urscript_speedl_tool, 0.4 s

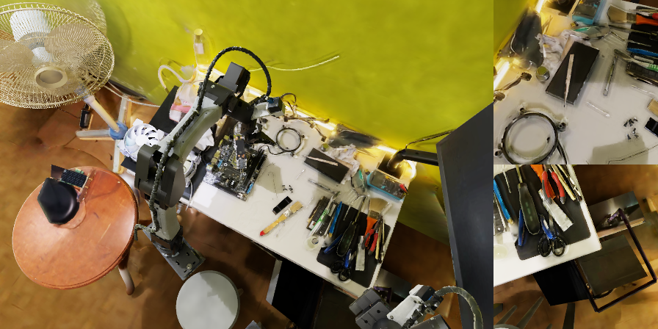R 288 707 -61, 33 88 33, 68 2 -73, 93. L 77 799 421, 80 58 -14, -16 -2 -99, 92. Camera 1020, 0 93 36, 100 0 0

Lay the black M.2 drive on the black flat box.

speedl(in_tool([0.000, 0.000, 0.000, 0.00, 0.00, 0.00]), a=5) # right
rq_move(0) # right
speedl(in_tool([0.001, 0.000, 0.001, 0.00, 0.01, 0.00]), a=5) # left
rq_move(0) # left
